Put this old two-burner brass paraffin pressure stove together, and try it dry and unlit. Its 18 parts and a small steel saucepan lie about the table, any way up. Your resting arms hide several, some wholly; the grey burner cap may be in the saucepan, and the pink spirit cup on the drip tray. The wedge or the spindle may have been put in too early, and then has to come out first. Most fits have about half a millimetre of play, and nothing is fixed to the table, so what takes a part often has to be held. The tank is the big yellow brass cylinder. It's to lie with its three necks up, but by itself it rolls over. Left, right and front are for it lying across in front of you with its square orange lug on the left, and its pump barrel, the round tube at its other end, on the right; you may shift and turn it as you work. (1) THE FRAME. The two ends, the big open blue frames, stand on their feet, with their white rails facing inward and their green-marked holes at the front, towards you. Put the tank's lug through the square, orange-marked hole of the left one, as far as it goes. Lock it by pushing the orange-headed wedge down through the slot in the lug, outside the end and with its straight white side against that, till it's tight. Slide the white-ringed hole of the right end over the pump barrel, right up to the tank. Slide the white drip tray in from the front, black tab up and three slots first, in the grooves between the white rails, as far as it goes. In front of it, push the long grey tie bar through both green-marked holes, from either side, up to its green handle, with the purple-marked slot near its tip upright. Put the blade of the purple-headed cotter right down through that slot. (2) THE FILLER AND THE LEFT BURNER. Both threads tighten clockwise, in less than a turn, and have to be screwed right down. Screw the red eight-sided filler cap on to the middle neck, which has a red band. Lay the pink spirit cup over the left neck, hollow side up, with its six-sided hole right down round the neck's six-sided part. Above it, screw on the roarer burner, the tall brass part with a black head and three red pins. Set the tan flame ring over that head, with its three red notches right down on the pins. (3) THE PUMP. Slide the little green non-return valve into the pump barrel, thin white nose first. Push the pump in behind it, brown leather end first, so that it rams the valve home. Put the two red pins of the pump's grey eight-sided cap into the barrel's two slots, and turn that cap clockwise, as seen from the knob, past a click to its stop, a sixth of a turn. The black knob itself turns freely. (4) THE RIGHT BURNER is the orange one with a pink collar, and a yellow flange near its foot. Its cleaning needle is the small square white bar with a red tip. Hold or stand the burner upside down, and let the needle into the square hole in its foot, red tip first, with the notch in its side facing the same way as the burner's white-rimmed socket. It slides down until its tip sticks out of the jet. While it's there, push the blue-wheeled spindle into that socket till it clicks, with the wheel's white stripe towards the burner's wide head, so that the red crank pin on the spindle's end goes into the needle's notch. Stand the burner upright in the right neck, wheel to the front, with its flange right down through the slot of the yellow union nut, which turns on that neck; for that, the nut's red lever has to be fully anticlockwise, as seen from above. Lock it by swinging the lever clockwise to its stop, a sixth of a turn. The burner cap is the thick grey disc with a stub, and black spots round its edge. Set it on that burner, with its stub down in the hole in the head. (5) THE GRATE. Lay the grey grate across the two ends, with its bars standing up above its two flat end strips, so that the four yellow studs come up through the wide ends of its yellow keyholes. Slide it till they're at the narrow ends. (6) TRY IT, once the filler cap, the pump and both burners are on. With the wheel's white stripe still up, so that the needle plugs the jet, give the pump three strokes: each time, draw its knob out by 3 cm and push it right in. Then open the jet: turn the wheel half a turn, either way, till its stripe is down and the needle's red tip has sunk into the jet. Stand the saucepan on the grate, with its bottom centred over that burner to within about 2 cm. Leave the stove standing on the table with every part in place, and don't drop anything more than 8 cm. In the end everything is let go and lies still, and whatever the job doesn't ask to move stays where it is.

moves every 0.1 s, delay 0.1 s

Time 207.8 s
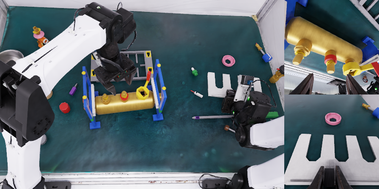C563 R598679345510550586599500489021 L494652330519596481578497563052

R500500500500500500490
R500500500500500500490
R500500500500500500494
hold
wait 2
R500500500500500500485
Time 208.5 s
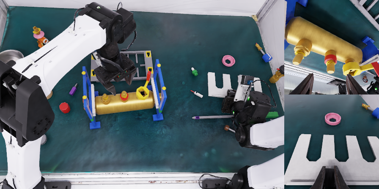C563 R598679345510550586599500489015 L494652330519596481578497563052

hold
hold
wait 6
R498487498499499500490
R496474496497499499490
R484462483491496499490
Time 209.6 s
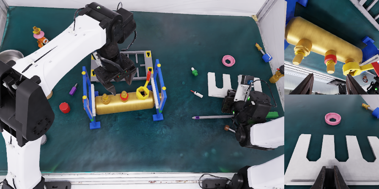C563 R598677345510550586599500489015 L494652330519596481578497563052

R473459472485493498490
R470477460479492497490
R472500451474493497490
R477516447471495496490
R486519457476497496490
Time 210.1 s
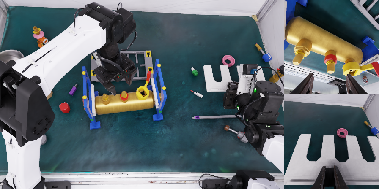C563 R587657338502554584600497500015 L494652330519596481578497563052

R488507460482497496490
R488499461486497496490
R482490458488495496490
R488490468491497496490
R491493466490497496490
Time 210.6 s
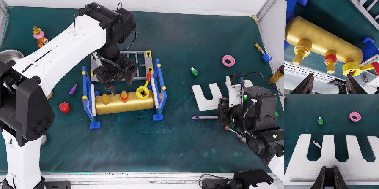C563 R578657325497568574599492511015 L494652330519596481578497563052

R492495462489497495490
R487492456489495495490
R493491466493497496490
R495490466493499496490
R495490465493500496490
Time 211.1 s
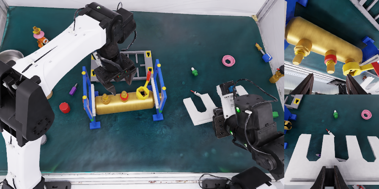C563 R570652313492573568597490523015 L494652330519596481578497563052

R488486460493497496490
R496488470496500497490
R496488474498505498490
R493488477499508500490
R483483476500506502490
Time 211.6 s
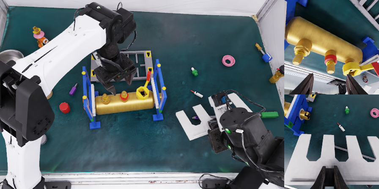C563 R561648301486577562594489533015 L494652330519596481578497563052

R493486486501509502490
R493487491502513504490
R488488492504515506490
R477486489505514508490
R485488494505513507490
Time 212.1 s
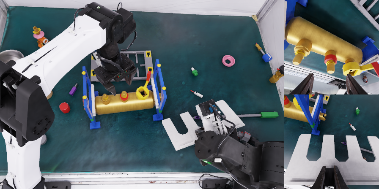C563 R549643293482577562594495533015 L494652330519596481578497563052

R487489497506515508490
R483490497507515509490
R473488494508513510490
R482489498507512508490
R481493500508512508490
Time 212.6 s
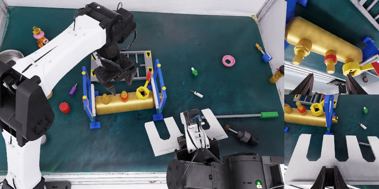C563 R536643288482574565597502524015 L494652330519596481578497563052

R478493499509511510490
R468494497510510510490
R477494500509509508490
R477496502509508506490
R475498503510507505490
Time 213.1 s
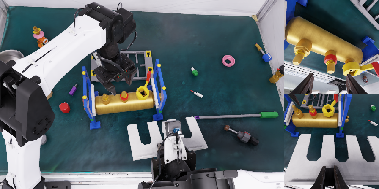C563 R524645284481569570598510517015 L494652330519596481578497563052

R468503501512506503490
R478501503510505503490
R479503505511504501490
R478504508512503500490
R472509508513502497490
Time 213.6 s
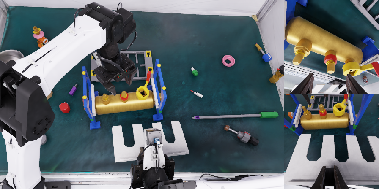C563 R512650283482564575598512513015 L494652330519596481578497563052

R479507507512502497490
R484504509511501497490
R488501510511501497490
R490501510511500495490
R492502511510500494490
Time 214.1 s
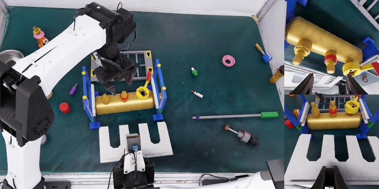C563 R501657283483558579599510513015 L494652330519596481578497563052

R495500511510500494490
R497497511509500494490
R499496510509500494490
R500496510508500494490
R501497510508500493490
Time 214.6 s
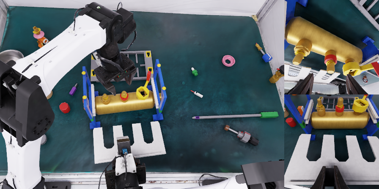C563 R497661283483556581599507515015 L494652330519596481578497563052

R501498510508501493490
R503496510508501494490
R505494510508501494490
R507492510507501495490
R508492510507501495490
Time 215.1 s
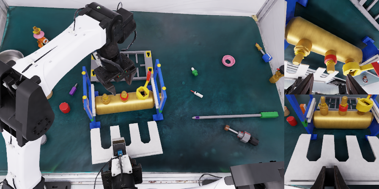C563 R495662283483555582599505516015 L494652330519596481578497563052

R508492510506501495490
R509492510506501494490
R509493508506501495490
R507495505504501496490
R505497503502501497490
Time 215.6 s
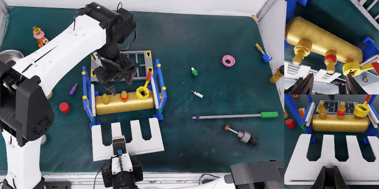C563 R496661285485551585599502516015 L494652330519596481578497563052

R503498501
hold
hold
hold
hold
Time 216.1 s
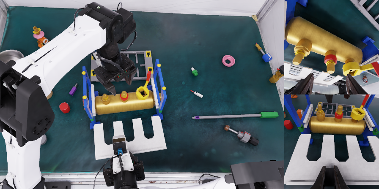C563 R497660286487550586599499516015 L494652330519596481578497563052

hold
R498501502
R498501505500500502490
R498501505
R497500506
R498500507
R499501506
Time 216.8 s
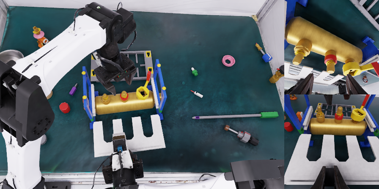C563 R496660288487550586599501514015 L494652330519596481578497563052

R500501504
hold
R502501499
R502501499
R502501499
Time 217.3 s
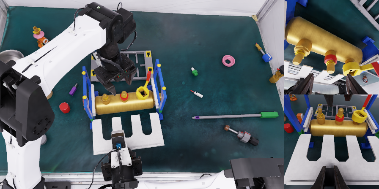C563 R495660289487550586599501514015 L494652330519596481578497563052

hold
hold
R500497499
R500497500
hold
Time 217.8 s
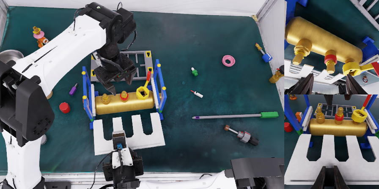C563 R496660289487550586599501515015 L494652330519596481578497563052

hold
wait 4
R501502499
hold
hold
hold
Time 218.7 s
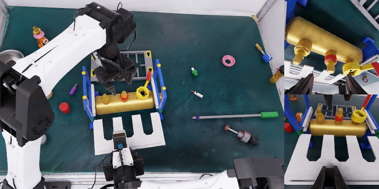C563 R496660289486550586599501515015 L494652330519596481578497563052

hold
R500500502
R499500503
R499500505
R499500506
R499500506
R498499506
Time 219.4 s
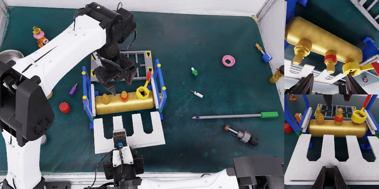C563 R496660290487550586599501515015 L494652330519596481578497563052

R498499506
R497499506
R498499504
R498499502
hold
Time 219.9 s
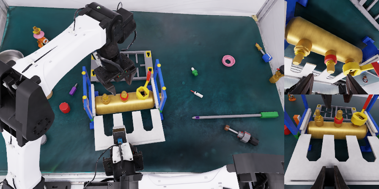C563 R496660292487549586599500515015 L494652330519596481578497563052

hold
hold
R498499505499501500490
R498499510
R497499514
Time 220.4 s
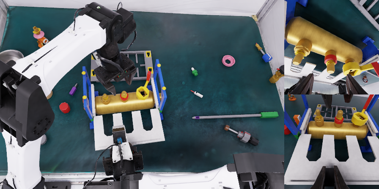C563 R496660293487550586599500515015 L494652330519596481578497563052

R495499515
R495499514
R496500512
R496500510500499501490
R496501509
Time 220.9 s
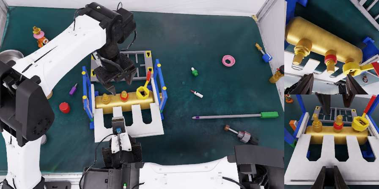C563 R495660299488550586599500513015 L494652330519596481578497563052

R496501509
R496500509
R496500507
R497500503
R497500501
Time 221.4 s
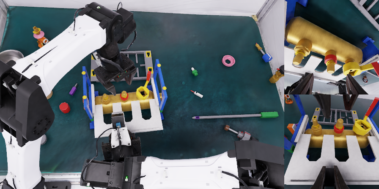C563 R495660302488550586599500514015 L494652330519596481578497563052

R497500500
R498500500
R498500500
hold
hold
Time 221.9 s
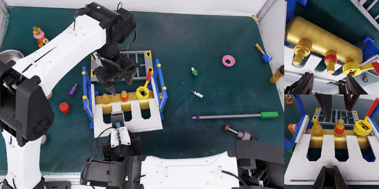C563 R494660302488550586599500514015 L494652330519596481578497563052

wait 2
R500500500
R501501500
R501501500500500500514
R500501500500500500510
R500501500500500499508
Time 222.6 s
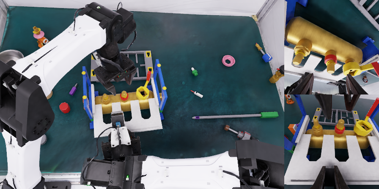C563 R494660302487550586599501515020 L494652330519596481578497563052

hold
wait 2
R502501493
R503501486
R504500481
R503499477
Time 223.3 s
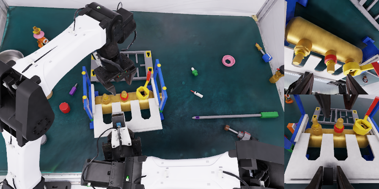C563 R495660301488550586599500514025 L494652330519596481578497563052

R503497477
R503496479
R502496486502502500476
R503497493503502500476
R502497499503502499490
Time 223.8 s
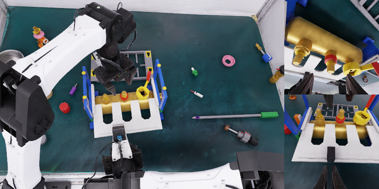C563 R495660293486552584599502515005 L494652330519596481578497563052

R501498500503502499500
R500498500503501499500
R500498500503501499500
R498499506503500498500
R497501512
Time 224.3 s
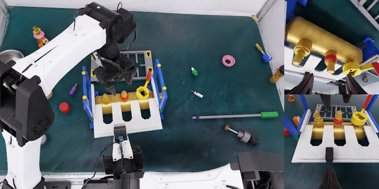C563 R496659293487551585599502514000 L494652330519596481578497563052

R496502518
R495502522
R495503524
R495504523
R495505523499499500500
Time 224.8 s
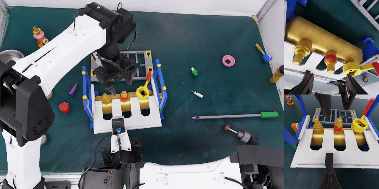C563 R495658299488549586599501513000 L494652330519596481578497563052

R496507522
R496508521498498499500
R495510520498497499500
R495510519498497499500
R495511517497497499500
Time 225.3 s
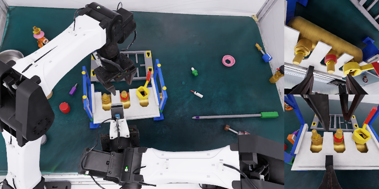C563 R494657308489547587599502511000 L494652330519596481578497563052

R495511513497497499500
R495512510497496499500
R495511509497496499500
R496511508497497499500
R497512506497497499500
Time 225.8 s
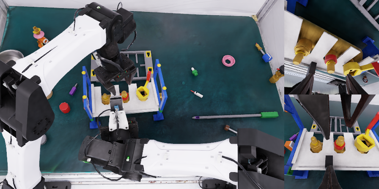C563 R493657313488547587599502512000 L494652330519596481578497563052

R497512503497497499500
R498511496497498499500
R500511490498498499500
R502509483498498498500
R504507479498498498500
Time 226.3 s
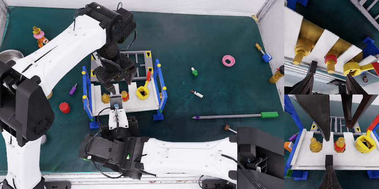C563 R493657313488548587599502513000 L494652330519596481578497563052

R505505480
R507502484
R507499488
R506497490
R505495490
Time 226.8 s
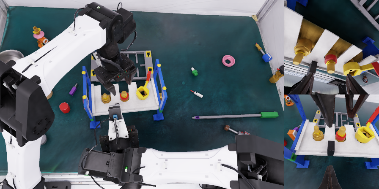C563 R493659306488550586599499515000 L494652330519596481578497563052

R504493491
R503492491
R502491492
R501490495500501503500
R500490497500501504500
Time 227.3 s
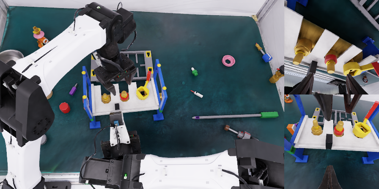C563 R495659303489550586599497514000 L494652330519596481578497563052

R499490499500501504500
R498491499500500503500
R498491499500500503500
R498491499500499503500
R498492500500499503500
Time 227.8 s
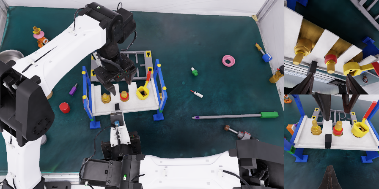C563 R495658302490550586599498513000 L494652330519596481578497563052

R498494500
hold
R499502500
R499503500
R500503500
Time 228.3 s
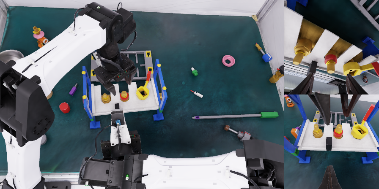C563 R495656302488549586599501514000 L494652330519596481578497563052

R500503500
R501503500
R502503500
R502503500
R502503500
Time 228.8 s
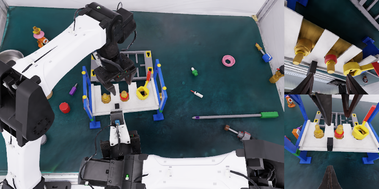C563 R494656302487549586599501514000 L494652330519596481578497563052

R501503500
R501502500
R501502500
R504507503504500500500
R506510507507500501500
R507510509509501501500
R504503510510501503500
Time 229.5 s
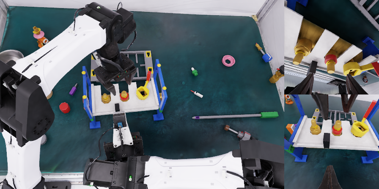C563 R497660302488548587599498515000 L494652330519596481578497563052

R501497509510502505500
R503497509510502504500
R504497509509503503500
R505497509509503503500
R506497509509503502500
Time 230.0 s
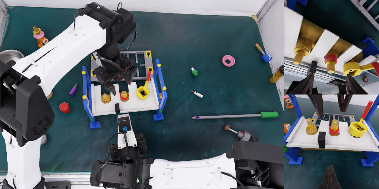C563 R499662304486540590599499516000 L494652330519596481578497563052

R505498507507502502500
R502496506506502502500
R500495505504502502500
R500495505503502502500
R501496504503502501500
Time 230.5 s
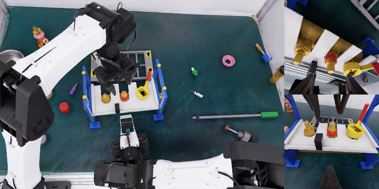C563 R500663305486536592599500516000 L494652330519596481578497563052

R502497504503502500500
R502498503
R501499502
hold
hold
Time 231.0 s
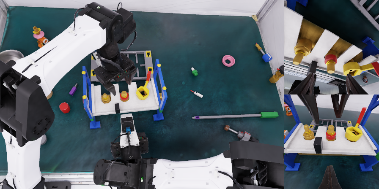C563 R500661306487533593599500514000 L494652330519596481578497563052

R500502500
R500502500
R500502500
R500502500
R500502500
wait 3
R499502508
R498504516
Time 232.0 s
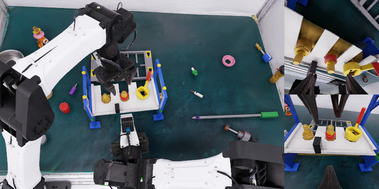C563 R500661306487533594599500514000 L494652330519596481578497563052

R498505521499501501500
R495506520
R492504514
R491502510499497502500
R492500507499497502500
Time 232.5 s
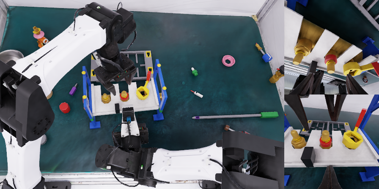C563 R501663314491532594600499510000 L494652330519596481578497563052

R492500505499497502500
R494501503499497501500
R495502503499498502500
R496502497498498502500
R497502491498498502500
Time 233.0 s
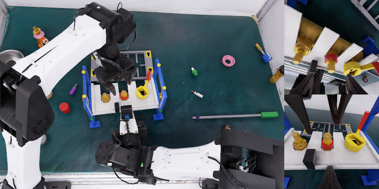C563 R500662315490532594599498511000 L494652330519596481578497563052

R498501486497498502500
R500501485497499501500
R500499484
R500495485
R499492487500500503500
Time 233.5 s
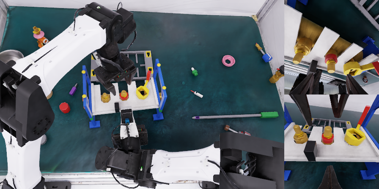C563 R500665312490534594599497512000 L494652330519596481578497563052

R499489488500500504500
R498486488501500504500
R498486491500500504500
R497485494501500505500
R496485497501500505500
